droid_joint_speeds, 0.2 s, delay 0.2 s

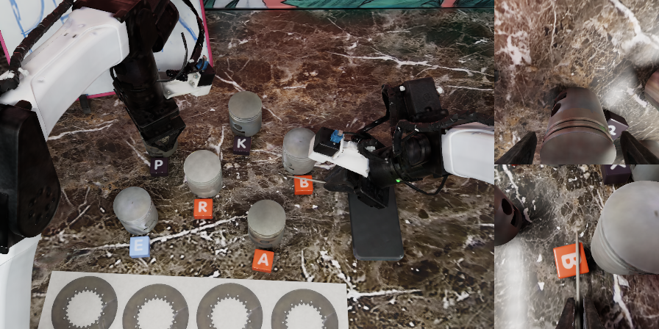R joints 13 109 60 -22 -38 -61, 345 -122 21, 11 65 -75, 98 -18 -1, 7. L joints -16 132 117 -74 -1 39, 430 171 56, -2 0 -100, -84 -54 1, 78. Camera 5 0 713, 48 2 -88, 1 -100 -2

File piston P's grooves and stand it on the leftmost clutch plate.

[0.00, -0.17, 0.17, -0.34, 0.01, 0.00, 1.00, 0.00, 0.00, 0.00, 0.00, 0.00, 0.00, 0.15]
